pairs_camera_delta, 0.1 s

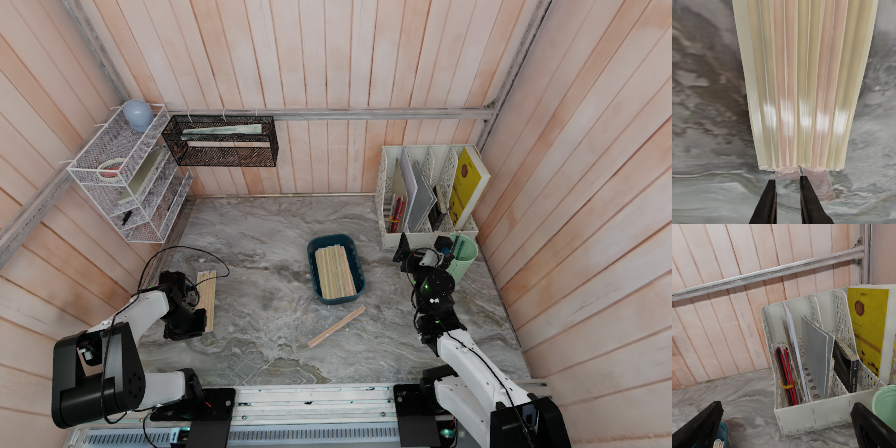R 224 42 775, 6 -80 60, 98 18 13, 91. L -408 321 855, 0 63 78, 98 -16 13, 17. Camera 885, 0 -63 -77

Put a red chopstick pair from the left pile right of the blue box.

R: position x=+0 y=+0 z=+0 | L: position x=+0 y=+4 z=+2 rotation rx=-0.9 ry=+0.1 rz=+0.0 grip=-1
